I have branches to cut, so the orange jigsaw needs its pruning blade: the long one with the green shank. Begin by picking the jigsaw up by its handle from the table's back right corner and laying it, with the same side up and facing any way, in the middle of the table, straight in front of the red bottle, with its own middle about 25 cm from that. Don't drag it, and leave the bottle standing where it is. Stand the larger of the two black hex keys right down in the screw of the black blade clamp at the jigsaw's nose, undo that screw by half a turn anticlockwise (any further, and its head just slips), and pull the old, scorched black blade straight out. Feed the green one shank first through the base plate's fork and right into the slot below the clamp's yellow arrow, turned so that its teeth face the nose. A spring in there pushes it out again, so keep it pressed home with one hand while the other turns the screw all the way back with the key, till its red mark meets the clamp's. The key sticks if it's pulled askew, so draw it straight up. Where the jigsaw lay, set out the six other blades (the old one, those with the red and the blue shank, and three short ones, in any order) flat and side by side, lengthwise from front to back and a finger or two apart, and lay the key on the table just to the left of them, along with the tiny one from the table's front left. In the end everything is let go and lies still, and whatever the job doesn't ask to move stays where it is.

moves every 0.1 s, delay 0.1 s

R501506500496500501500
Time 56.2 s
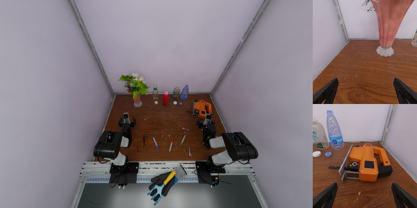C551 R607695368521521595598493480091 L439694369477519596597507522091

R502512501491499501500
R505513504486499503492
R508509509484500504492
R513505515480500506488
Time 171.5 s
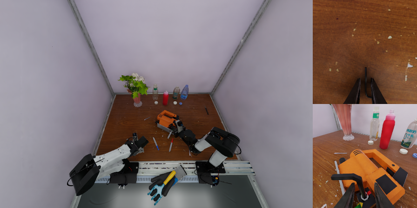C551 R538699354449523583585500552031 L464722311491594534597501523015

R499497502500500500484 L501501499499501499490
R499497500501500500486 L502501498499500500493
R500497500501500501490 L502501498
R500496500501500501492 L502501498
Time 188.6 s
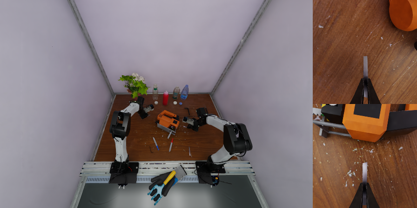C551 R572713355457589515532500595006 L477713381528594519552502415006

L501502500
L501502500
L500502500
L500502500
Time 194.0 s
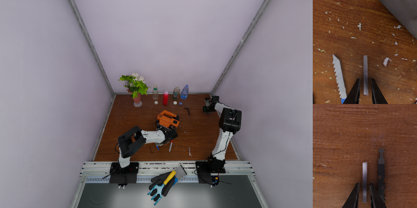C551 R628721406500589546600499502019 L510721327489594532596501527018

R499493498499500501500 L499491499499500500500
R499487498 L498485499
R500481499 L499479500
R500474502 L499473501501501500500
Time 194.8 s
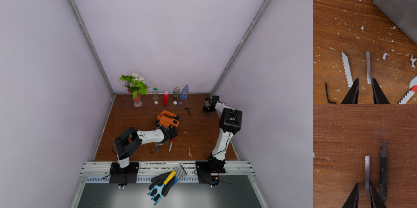C551 R627719402498591541600501502019 L509714326490594532597503523024

R472470456503504498506 L444450512508518503500
R465476444502504497500 L431458513510523504500
R463478440502505497500 L428466514512526504500
R464481437502506497500 L429479514512528504500
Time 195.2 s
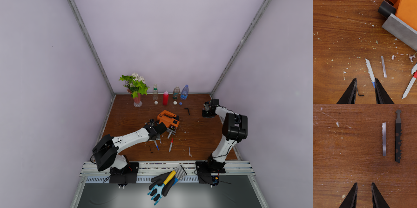C551 R616714383498592539600502499024 L491699329497592540600499509029

R465484436502507497500 L436487514512529502500
R466487435501508497500 L446493514512528500500
R466491433500509497500 L455496514512528499500
R468493431499510497500 L461496515512525498500
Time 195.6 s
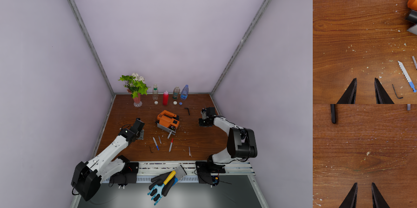C551 R602711359499593537600502497024 L465696332503588547600501492029

R469496428497511497500 L464497516512523498500
R472498429497512497500 L469497515511520498500
R474500431497512497500 L473496515510517498500
R478502436498513497500 L482495513509513499500
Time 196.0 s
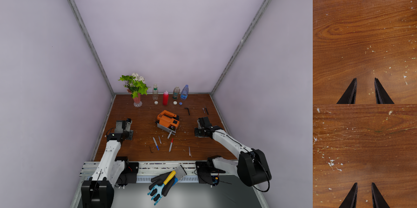C551 R588710337500593536600502495024 L448699334508586550599500483029

R482503441498513496500 L486496512508508499500
R485504448499513496500 L495494511508506499500
R488504453501512497500 L499493510507504499500
R492504462502510497500 L503493509507504499500
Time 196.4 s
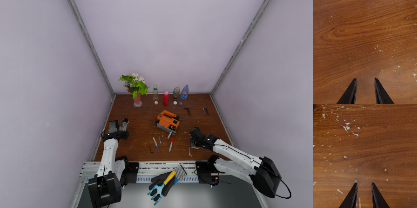C551 R576711317500595532600502494024 L442700335511585551598500478029

R494502469503509497500 L502493509506503499500
R498501481503507497500 L502493509506502499500
R500500488503505497500 L501493509506501499500
R505498497504505497500 L500494507505501499500
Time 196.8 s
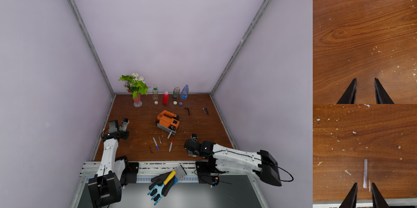C551 R570713305499595531600503494024 L443699335513584552597500476029

R506497502504503496500 L500496505504500499500
R507496505505502497500 L500497503
R507496505505501496500
R506496505504501497500
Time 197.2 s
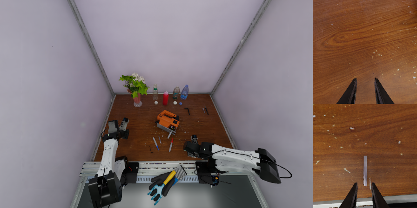C551 R570714304501595531600502491024 L443698337514582555597501475029

R506496505504501497500
R505496504504500497500
R504497504503500498500
R501497502
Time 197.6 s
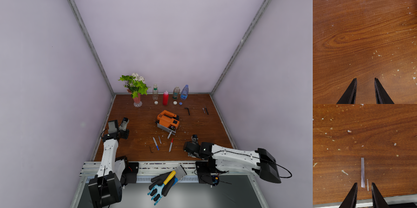C551 R571713305504594533599500490024 L443698337514582556597501475029

R500498501
R499498501
R498499500
R498499500
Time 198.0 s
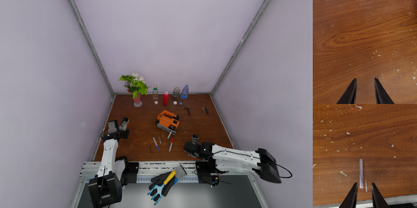C551 R572713305505594534599499490024 L443698337514582556597501475029

R498499500
R498499500
R498499500
R498499500
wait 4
R496505500500500502500
R492509501500500503500
R490517500500499503500
R491525498
R497528497
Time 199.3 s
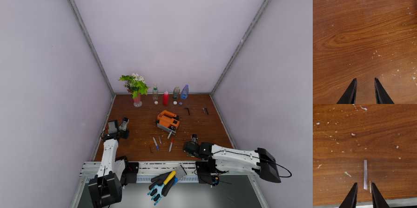C551 R570714306502593535600502491024 L443698337514582556597501475029

R500526497499500500500
R501520498
R501515498499500500500
R503512497
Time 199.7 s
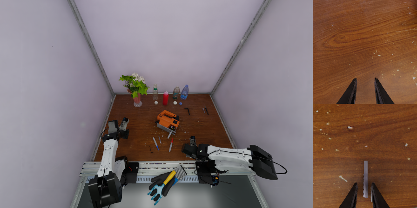C551 R570720305503594535600500492024 L443698337514582556597500475029

R504509497
R504508497
R505508497
R505508496499501499495
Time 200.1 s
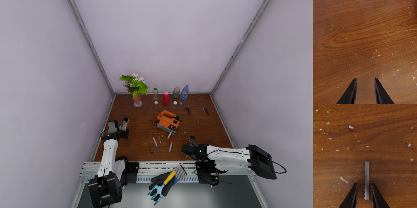C551 R569721306503594535600500492024 L443698337514582556597500475029

R505508496499501499495
R504506497499501499492
R502503498499501500492
R501502499499500500493
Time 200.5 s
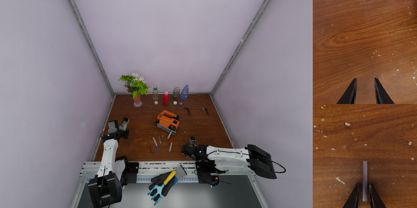C551 R570722305503594535600500491016 L443698337514582556597500475029

R501501499499500500495
R502501499499500499495
R502501499499500499495
R503501499499500499495
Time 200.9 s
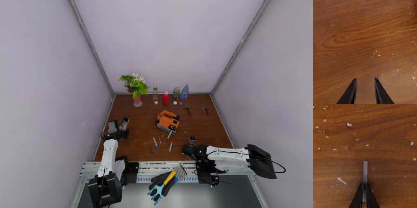C551 R569722305503594535600501491006 L443698337514582556597500475029

R502501498499500499495
R502501498
R502501498499500499506
R506492497499500497500
R510483496498500496500
R506474498499500498500
R495465503501500502500
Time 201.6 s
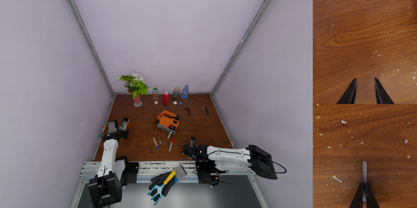C551 R572721304505594533600497491006 L443698337514582556597501475029

R491472505502500503500
R494481504
R498490503
R497491504
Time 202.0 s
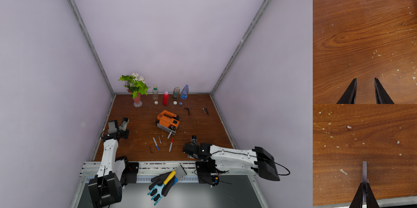C551 R571715304505595532600498491006 L443698337514582556597501475029

R494491505503500502500
R493491505503500503500
R493491505503500503500
R495493505503500502500
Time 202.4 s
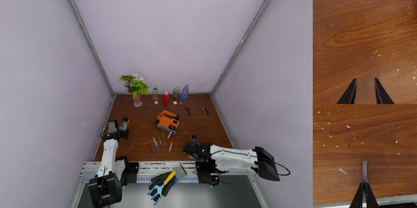C551 R571715304505595532600498492006 L443698337514582556597501475029

R498496503
R500499503
R501500502
hold
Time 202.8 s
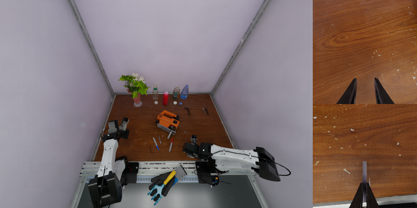C551 R570713304503594533600500491006 L443698337514582556597501475029

hold
hold
hold
hold
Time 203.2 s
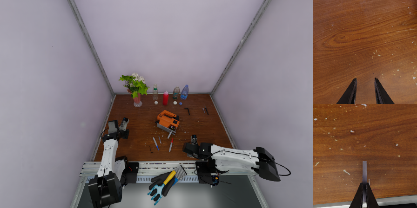C551 R570713305504594534600499491006 L443698337514582556597501475029

R501500504499498500490
R502499508499495500495
R505498519499493500496
R506496527499491501496
R510495538499490502496
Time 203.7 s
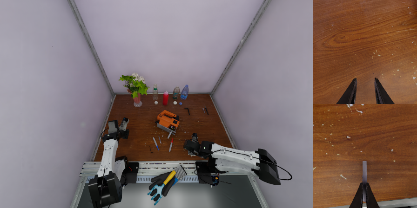C551 R573713309506594535600497491006 L443698337514582556597501475029

R511494545500487503496
R513492556501486504496
R513491564502485504496
R516492572503485504496
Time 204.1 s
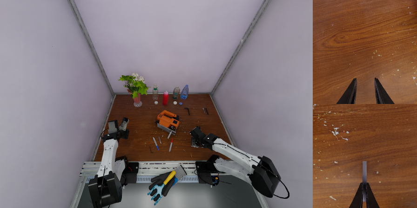C551 R582711323507594533599497489006 L443698337514582556597501475029

R519493577503485504496
R522494582504486504496
R524493586505486505496
R526496587505487504496
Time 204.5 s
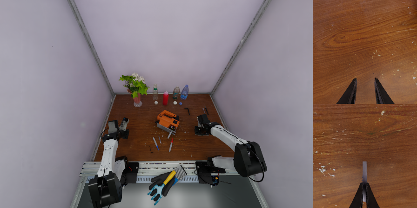C551 R594711345507595530600496491006 L443698337514582556597501475029

R528498585504488504496
R527500582504489504496
R527501579503491504496
R526505573502492504496
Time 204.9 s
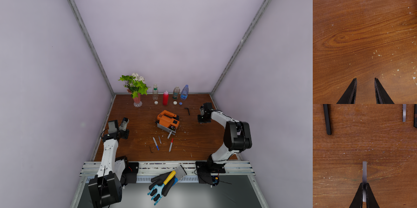C551 R606711373505595532600496496006 L443698337514582556597501475029

R525508567501493504496
R522513557500494505496
R519517550500495505496
R513520538500495505496
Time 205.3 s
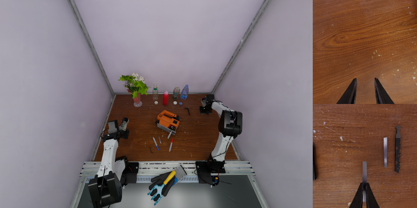C551 R616712396505594534600496498006 L443698337514582556597501475029

R508521530500496504496
R501521516500496504496
R498519510500496504496
R496516504500497505496
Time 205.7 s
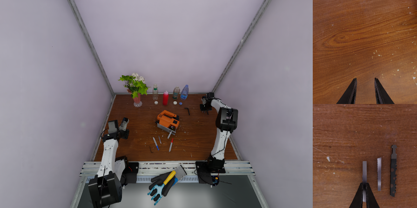C551 R621717405504594534600496499006 L443698337514582556597501475029

R496513504501497505496
R496510505502498504496
R497508506502498504496
R497508505502498504496
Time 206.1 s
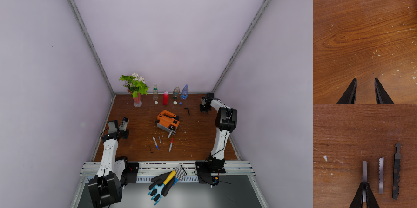C551 R620719405504594533600496500006 L443698337514582556597501475029

R497508504502498504496
R496508505502498504496
R496508504502498504496
R497508503501498504496
R498507501500498503496
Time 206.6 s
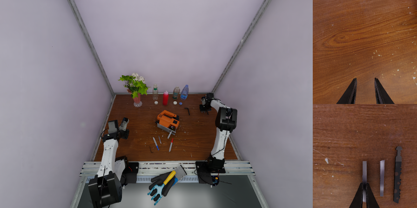C551 R620720406502594534600498500006 L443698337514582556597501475029

R498505499
R498502499
hold
hold
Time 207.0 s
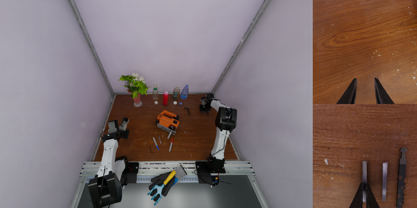C551 R620721406499594535600500502006 L443698337514582556597501475029

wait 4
R500499500500500500514
R500499500500500500514
R500499500500500500511
hold
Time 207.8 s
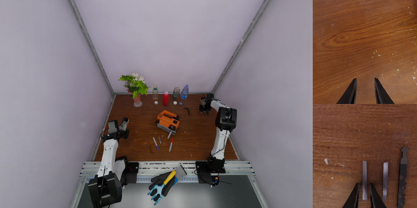C551 R620722406499594534600500502018 L443698337514582556597501475029

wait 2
R500495499
R499492497499500500500
R500486497
R500480498
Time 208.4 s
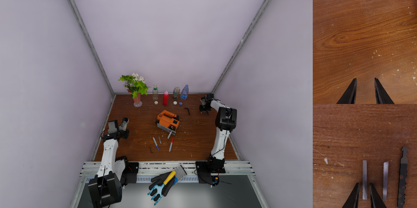C551 R620722405499594533600500502018 L443698337514582556597501475029

R500474501501501499500
R500468504504501499500
R495467495505502499500
R490466486506503498500
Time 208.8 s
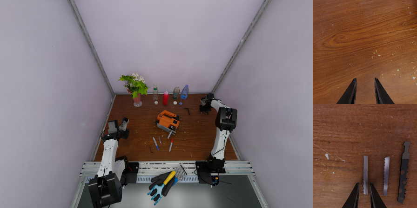C551 R619721404499595531600501502018 L443698337514582556597501475029

R481470466505505499506
R473474454505507499506
R465478443505508499506
R463479439505510498500
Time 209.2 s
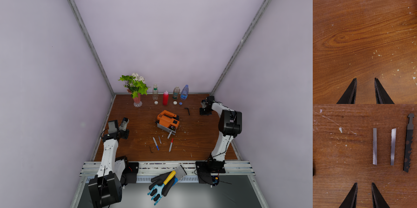C551 R613716388499595530600501499025 L443698337514582556597501475029

R464480437506511498500
R465482436506513498500
R465485435505515498500
R465488433504517498500
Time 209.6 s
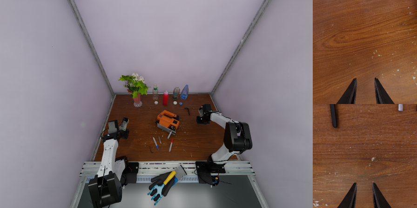C551 R599712363501595530600501494027 L443698337514582556597501475029

R464491435504518498500
R465493434502520498500
R463495441502521499500
R461497446502522499500
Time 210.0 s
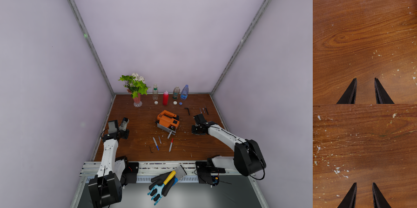C551 R583710341503595532599501487027 L443698337514582556597501475029

R458499454502521499500
R456500460502521499500
R454500469503520498500
R449498478504518499500
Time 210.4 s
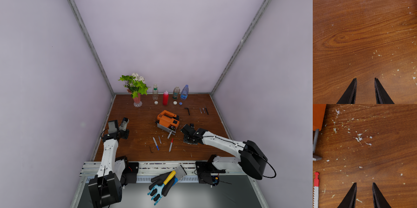C551 R565712324506595530598500480027 L443698337514582556597501475029

R444496487505515500500
R444497490505513500500
R450497493505510499500
R457497495505508498500
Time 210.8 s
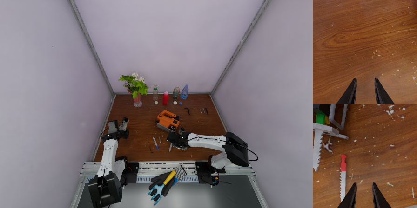C551 R544713317508595529596500473027 L443698337514582556597501475029

R471496498505506498500
R481496500504505497500
R494495502504504497500
R500494503504503497500
